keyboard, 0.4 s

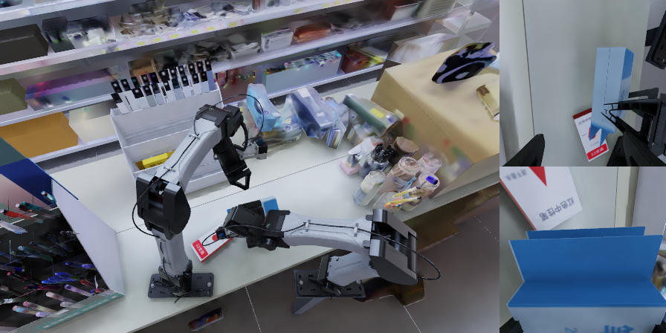R -13 785 331, -18 79 58, -21 -61 77, 86. L -39 692 424, 33 93 -19, 36 -31 -88, 72. Camera 886, -2 83 56, 100 2 0

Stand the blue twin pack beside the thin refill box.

R> a20 r4 w12 i14 q6 x41 L> a1 w1
